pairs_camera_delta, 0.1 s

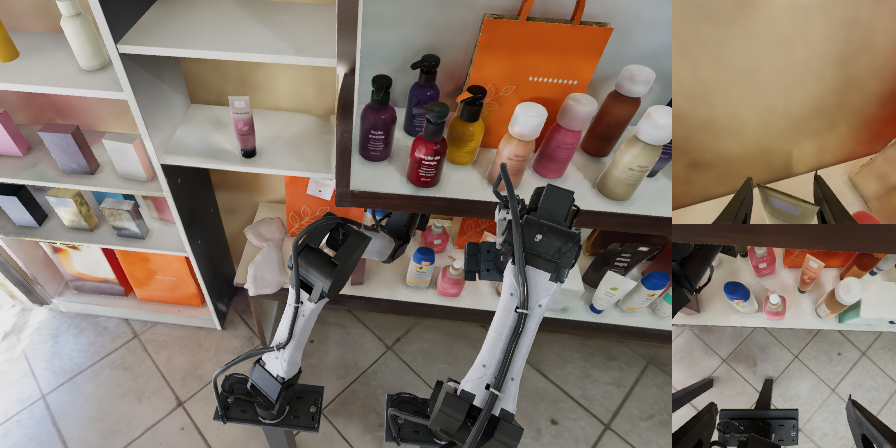R 290 81 782, 7 20 98, 99 6 -8, 92. L 211 -63 1139, 36 -49 79, 93 29 -24, 41. Camera 955, 1 -65 -76

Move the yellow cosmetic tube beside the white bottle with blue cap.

R: position x=+0 y=+0 z=+0 rotation rx=+0.1 ry=+0.0 rz=+0.0 | L: rotation rx=+0.1 ry=+0.0 rz=+0.1 grip=-6
